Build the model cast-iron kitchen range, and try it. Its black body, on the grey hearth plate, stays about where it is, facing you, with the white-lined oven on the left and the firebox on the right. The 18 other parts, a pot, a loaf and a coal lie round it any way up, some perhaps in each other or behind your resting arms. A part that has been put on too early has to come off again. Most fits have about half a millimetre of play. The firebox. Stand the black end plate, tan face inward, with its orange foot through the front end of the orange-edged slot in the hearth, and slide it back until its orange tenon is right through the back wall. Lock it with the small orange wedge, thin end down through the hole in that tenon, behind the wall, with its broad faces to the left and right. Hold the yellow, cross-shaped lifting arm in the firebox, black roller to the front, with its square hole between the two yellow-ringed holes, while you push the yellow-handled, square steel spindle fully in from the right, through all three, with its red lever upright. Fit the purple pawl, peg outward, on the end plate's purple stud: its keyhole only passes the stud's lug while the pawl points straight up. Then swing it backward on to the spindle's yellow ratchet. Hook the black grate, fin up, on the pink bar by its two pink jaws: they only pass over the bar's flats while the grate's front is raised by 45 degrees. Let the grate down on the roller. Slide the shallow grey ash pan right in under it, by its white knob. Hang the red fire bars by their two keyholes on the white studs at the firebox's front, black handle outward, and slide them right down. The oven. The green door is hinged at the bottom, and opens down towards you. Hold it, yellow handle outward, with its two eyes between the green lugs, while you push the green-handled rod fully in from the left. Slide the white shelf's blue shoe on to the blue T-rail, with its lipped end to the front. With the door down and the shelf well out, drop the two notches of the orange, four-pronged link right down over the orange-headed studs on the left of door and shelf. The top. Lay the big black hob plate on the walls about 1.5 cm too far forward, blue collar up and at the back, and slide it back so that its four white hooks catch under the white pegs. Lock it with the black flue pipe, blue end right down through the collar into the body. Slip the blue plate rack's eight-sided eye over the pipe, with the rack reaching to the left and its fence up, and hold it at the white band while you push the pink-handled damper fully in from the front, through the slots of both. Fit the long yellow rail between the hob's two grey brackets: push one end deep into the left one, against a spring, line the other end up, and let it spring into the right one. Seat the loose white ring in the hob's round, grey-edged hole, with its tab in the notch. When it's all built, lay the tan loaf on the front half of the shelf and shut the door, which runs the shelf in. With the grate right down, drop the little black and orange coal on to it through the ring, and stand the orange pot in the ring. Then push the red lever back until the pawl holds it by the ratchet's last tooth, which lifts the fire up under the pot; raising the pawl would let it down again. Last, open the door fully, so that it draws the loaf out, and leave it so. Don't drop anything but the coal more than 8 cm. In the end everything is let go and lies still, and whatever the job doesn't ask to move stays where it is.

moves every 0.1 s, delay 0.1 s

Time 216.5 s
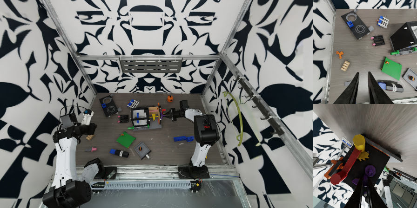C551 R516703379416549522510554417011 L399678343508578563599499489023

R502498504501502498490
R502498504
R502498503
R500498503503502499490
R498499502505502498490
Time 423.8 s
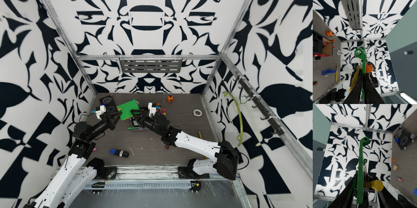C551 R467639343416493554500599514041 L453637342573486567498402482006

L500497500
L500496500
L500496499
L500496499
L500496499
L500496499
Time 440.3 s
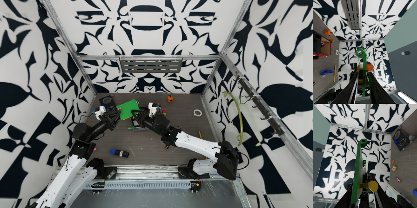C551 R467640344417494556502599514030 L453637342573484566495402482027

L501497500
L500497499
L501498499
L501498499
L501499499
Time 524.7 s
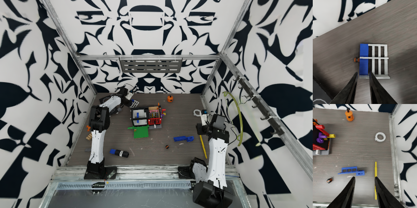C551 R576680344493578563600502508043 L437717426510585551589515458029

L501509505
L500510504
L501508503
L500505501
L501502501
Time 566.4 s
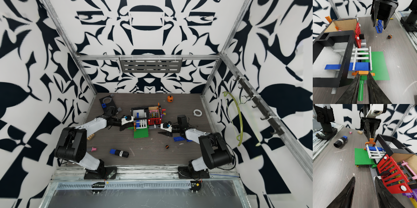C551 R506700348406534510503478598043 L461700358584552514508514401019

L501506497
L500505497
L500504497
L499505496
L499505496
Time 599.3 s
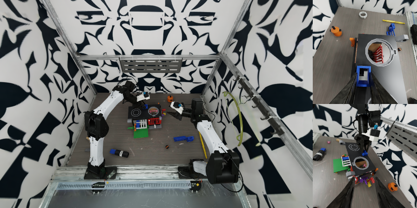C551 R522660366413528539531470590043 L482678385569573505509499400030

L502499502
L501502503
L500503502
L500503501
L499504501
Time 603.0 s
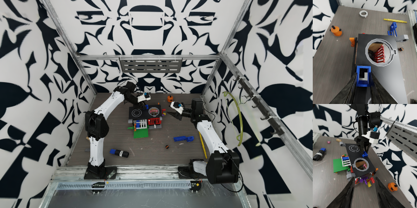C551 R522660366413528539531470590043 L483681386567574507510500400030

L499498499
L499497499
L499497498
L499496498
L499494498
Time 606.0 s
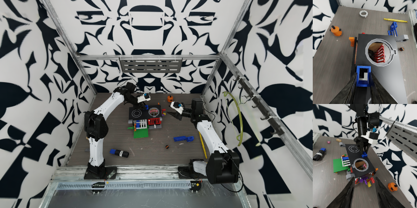C551 R522660366413528539531470590043 L482681386567573507510501400030

L500506501
L501504502
L501502503
L501501503
L501501503
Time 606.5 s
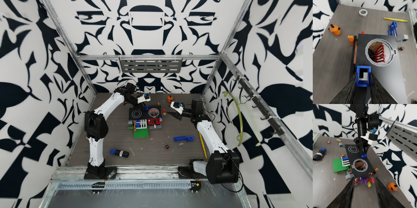C551 R522660366413528539531470590043 L482683385567574506510500400030

L501501502
L501502502
L500502501
L500502501
L500502501
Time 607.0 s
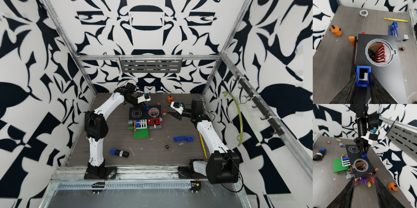C551 R522660366413528539531470590043 L482682386567574507510501401030

L500502500
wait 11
L500502500
L500503500
L500502500
L500503500
L500502500
L500502500
L500502500
L500502500
L500502500
L500502500
L500502500
L500502500
L500502500
L500502499
L499502499
L499502499
L499502499
L499501499
L499501499
L499501499
L499501499
L499501499
hold
hold
hold
hold
hold
L499502501
L500502502501500500490
L500505502
L499508501
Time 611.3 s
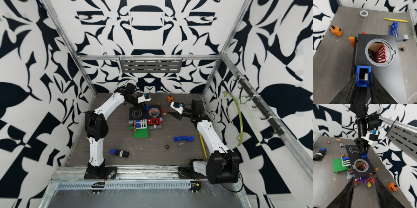C551 R522660366413528539531470590043 L483683386568573507510501400030

L499508501
L500500500500500500490
L500500500500500500490
hold
L498498502
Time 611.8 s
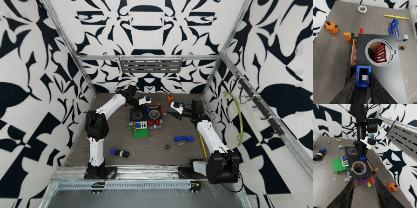C551 R522660366413528539531470590043 L483687385566575505509499400030

L498498505502499497490
L497498508504499494490
L496499507503499495490
L496499506502499497490
L496499508
L496499510
L496499510
L496499510
L496499510
L496499510
L496499510
L496499510
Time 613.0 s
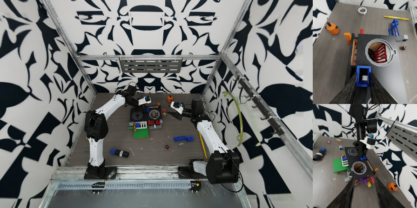C551 R522660366413528539531470590043 L483687385568573506509500400030

L497499509
L497499506
L498499505
L498499504
L498499504
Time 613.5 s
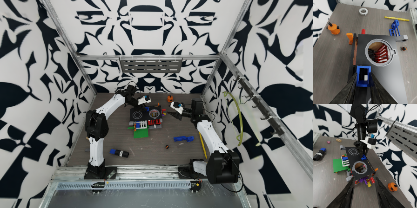C551 R522660366413528539531470590043 L483687386568573506510499400030

L498499504
L498500503
L499500503
L499500503
L499500502
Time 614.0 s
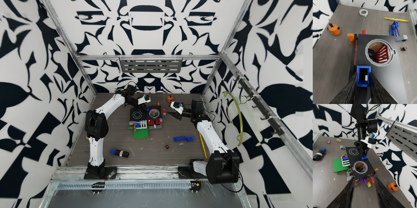C551 R522660366413528539531470590043 L483687387569572506510499400030

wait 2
L498500504502499501490
L497499507503499501490
L497498509504499501490
L496498512505499501490
L495497514506499501490
L495497515507499502490
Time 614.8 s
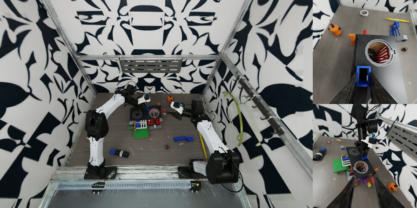C551 R522660366413528539531470590043 L483687388570571507510500401030

L495496517508498502490
L495496517509498502490
L495496516507498501490
L494496515506499501490
L494496518506499501490
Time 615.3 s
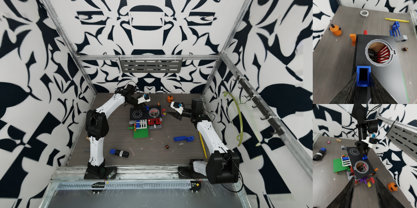C551 R522660366413528539531470590043 L483687388570571507510500400030

L494496520506498501490
L494495519506498502490
L494495520507498502490
L494495519507498502490
L500500500500500500490
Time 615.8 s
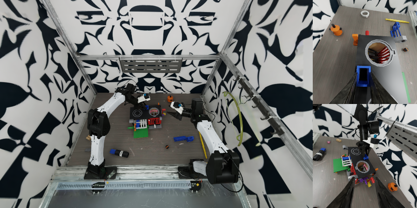C551 R522660366413528539531470590043 L483687390570571505509498400030

hold
hold
hold
L499500501
L499499501
L499499501
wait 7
L499499501501500500514
L499499501501500500514
L499499502501499500513
L502497499
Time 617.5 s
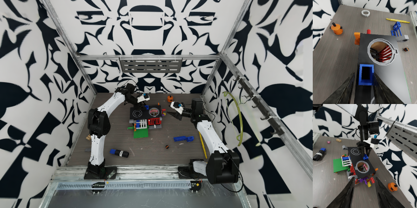C551 R522660366413528539531470590043 L481688391570571505510497401043

L503496498
L503496498
L503496498
L503496498
L503496498
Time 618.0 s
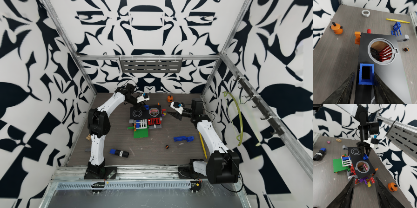C551 R522660366413528539531470590043 L481688392571571505510497401043

L503495498
L503495498
L502495499
L501496499
L501496499
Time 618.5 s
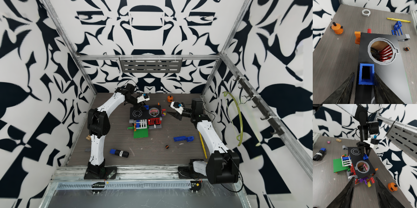C551 R522660366413528539531470590043 L481688392570571506511498401043

L501496499
L501496499
L501496499
L501496499
L501496499
L501496499
L501496499
L501496499
L501496499
L501497500
L501497500
L501497499
L501498499
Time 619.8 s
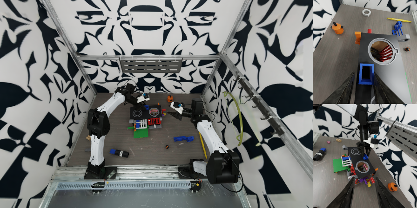C551 R522660366413528539531470590043 L481688392570571507511499401043

L501498499
hold
hold
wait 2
L491496490496503501500
L481490480492505502500
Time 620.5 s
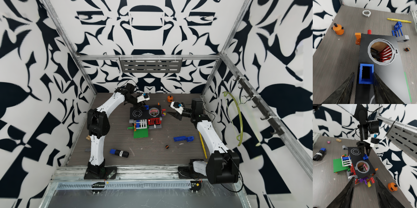C551 R522660366413528539531470590043 L481687391570571507511499401043

L471484476491503505500
L462482477490500507500
L463484470489498513500
L467487464488497518500
L482496449488500523500
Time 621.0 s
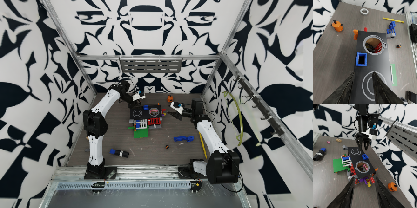C551 R522660366413528539531470590043 L473679387567574503512494401043

L492503439488502526500
L500512432487505528500
L500521430486505528500
L489529437487503530500
L481532442489501532500
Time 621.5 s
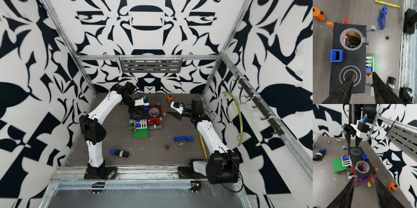C551 R522660366413528539531470590043 L475676366548588494507490401043

L476532445493501533500
L473530446496502534500
L467532445499503537500
L463533446502504539500
L457537447506506540500
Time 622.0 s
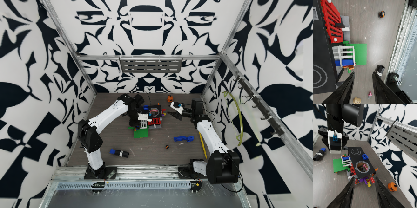C551 R522660366413528539531470590043 L472686344516598488504487401043

L453538449509509540500
L449539454512512537500
L448539459513514534500
L450536469512513529500
L455532477510512524500
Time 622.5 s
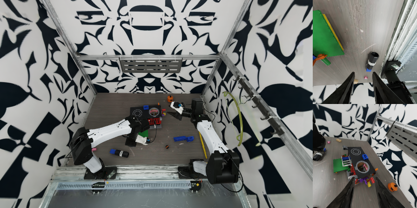C551 R522660366413528539531470590043 L458702320475597497490494401043

L462527487509509519500
L467524491507508516500
L469518494504506515500
L469514494502504514500
L474507497501503513500
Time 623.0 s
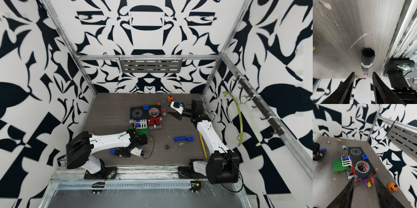C551 R522660366413528539531470590043 L448713312461592506481498402043

L480503498501502511500
L484499500501502510500
L484499500501502510500
L483498500501502510500
L483498499501502510500
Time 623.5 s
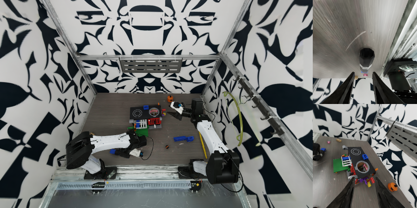C551 R522660366413528539531470590043 L446714312459591507480498402043

L484499498500502510500
L486499498499501508500
L490499498498501506500
L493500498498500504500
L496500498
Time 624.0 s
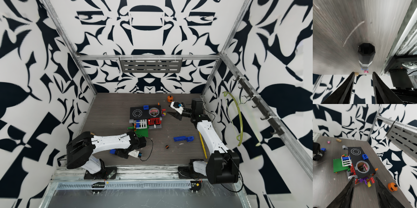C551 R522660366413528539531470590043 L443714312453588509479498402043

hold
hold
hold
hold
L499510504501501499514
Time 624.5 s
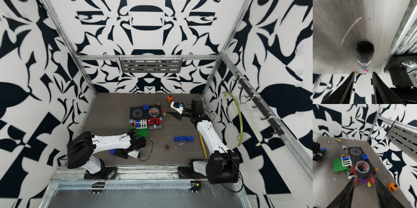C551 R522660366413528539531470590043 L442714312452587508479497402043

L496519508502501498514
L498519509502501497508
L498518510502500497500
L500516509502500496500
L497517507502500497500
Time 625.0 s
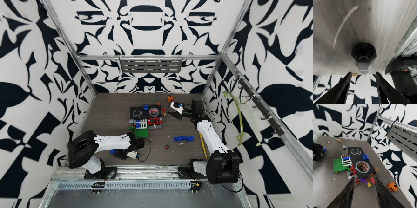C551 R522660366413528539531470590043 L438719312450586507479496402057

L499513506502501497500
L501511507502501497500
L502510507502500497500
L500510506502500497500
L499510506
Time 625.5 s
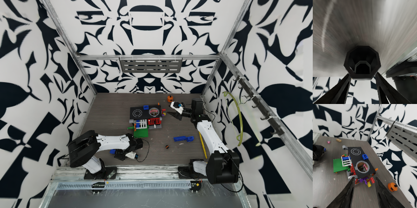C551 R522660366413528539531470590043 L436723312449586507480495402057

L500509506502500498500
L500509506502500497500
L502508506502500497500
L502506506501500497500
L505503506502500497500
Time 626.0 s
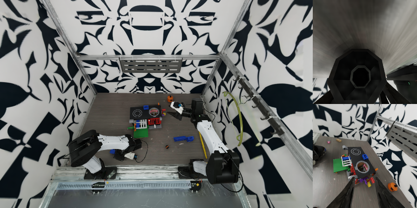C551 R522660366413528539531470590043 L433726312449586506480495402057

L505503506502500497500
L505502505502501497500
L505502505502501498500
L504502504
L503501503
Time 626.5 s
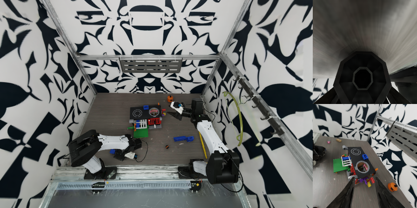C551 R522660366413528539531470590043 L434726313450586507480496402057

L502500502
L501500502
hold
L501500501500500499460
L501500500500500500460
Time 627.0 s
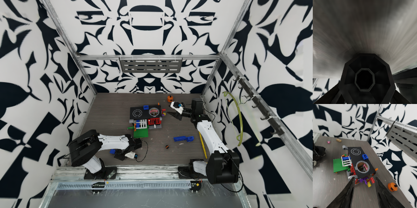C551 R522660366413528539531470590043 L434727313451587508480497402048

L501499500500500500461
L500499500500499500465
L500499500500499500465
L500499500500499500465
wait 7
L495486494498497502490
L491472489497494503490
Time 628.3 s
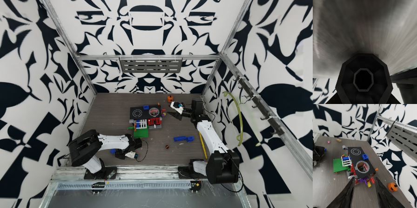C551 R522660366413528539531470590043 L435726314451587508480497402036

L505461495504487495490
L519456502511482485490
L532450515518476476490
L539447522522473471490
L539444530523470469490
